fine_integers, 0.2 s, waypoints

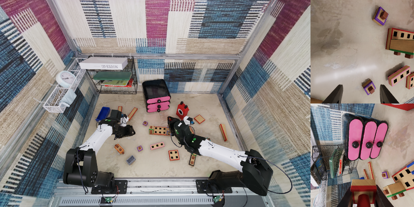R 335 -53 198, 88 31 -36, -30 -22 -93, 31. L 292 205 91, 22 -42 -88, -1 -90 43, 52. Camera -105 47 911, 63 -1 -78, -1 -100 1
33518,-5295,19767,-17323,10914,-8771,3075,29241,20515,9060,26836,556,3068,5231

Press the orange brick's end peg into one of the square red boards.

33513,-5301,19748,-17335,10920,-8755,0,24673,26569,9781,27780,7027,-804,5296
